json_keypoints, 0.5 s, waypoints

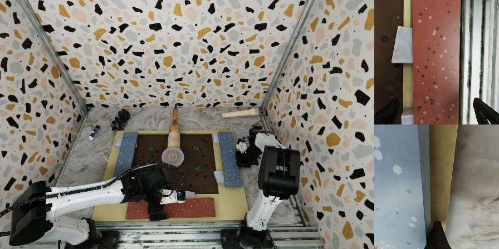R 304 -331 45, -3 23 -97, 0 -97 -23, 0. L 113 10 101, 0 -41 -91, -100 -1 1, 94. Camera -125 -61 897, 64 -2 -77, -2 -100 1
{"right": {"points": [307.1, -358.6, 162.1, 303.7, -321.2, 47.7, 303.7, -340.7, 43.1]}, "left": {"points": [112.8, 58.5, 210.7, 55.7, 9.1, 101.5, 169.4, 10.7, 100.4]}}

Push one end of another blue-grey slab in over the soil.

{"right": {"points": [303.7, -340.1, 175.8, 302.2, -301.2, 61.8, 301.9, -320.6, 57.0]}, "left": {"points": [113.0, 58.1, 211.6, 55.6, 8.5, 102.5, 169.8, 10.6, 101.3]}}
